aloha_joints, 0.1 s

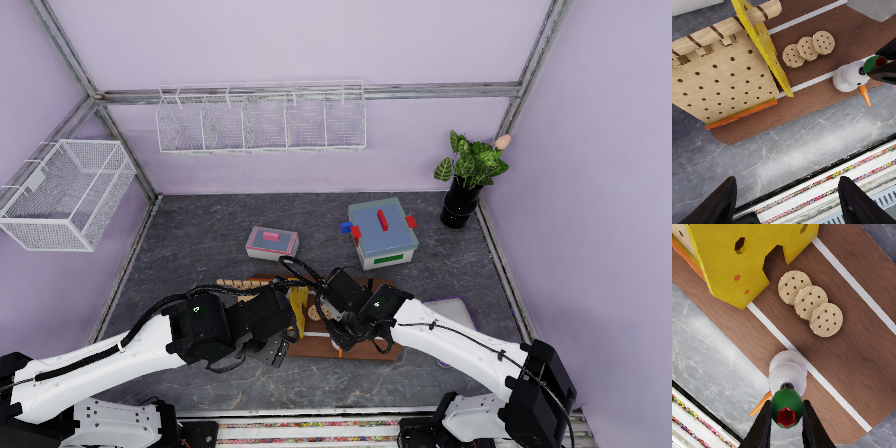R joints 51 77 59 -50 3 7, 200 -78 121, 28 26 -93, 68 -74 0, 22. L joints -66 76 76 -71 -17 -38, 153 69 200, 38 -17 -91, -44 -90 -2, 70. Camera -118 -63 881, 64 -1 -77, -2 -100 -1
[-1.160, 1.326, 1.325, -1.243, -0.289, -0.665, 0.77, 0.889, 1.344, 1.032, -0.880, 0.061, 0.118, 0.24]

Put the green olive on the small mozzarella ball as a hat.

[-1.160, 1.326, 1.325, -1.243, -0.289, -0.665, 0.78, 0.888, 1.355, 1.018, -0.859, 0.059, 0.119, 0.00]
